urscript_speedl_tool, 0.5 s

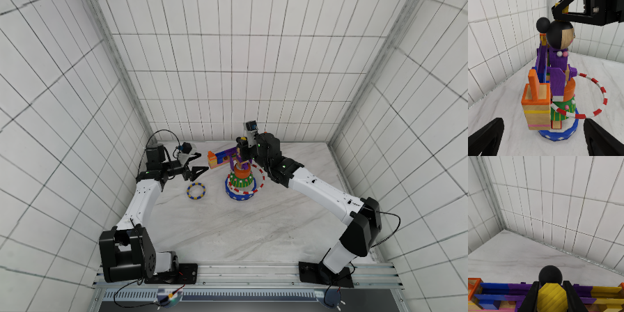R 38 544 545, -45 25 86, 89 2 46, 22. L -129 606 483, 85 25 47, 48 3 -88, 73. Camera 893, 0 76 65, 100 0 0

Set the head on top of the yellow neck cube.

speedl(in_tool([0.055, 0.005, -0.019, 0.00, 0.15, 0.05]), a=5) # right
rq_move(87) # right
speedl(in_tool([-0.016, -0.022, -0.013, 0.02, -0.06, -0.02]), a=5) # left
rq_move(165) # left
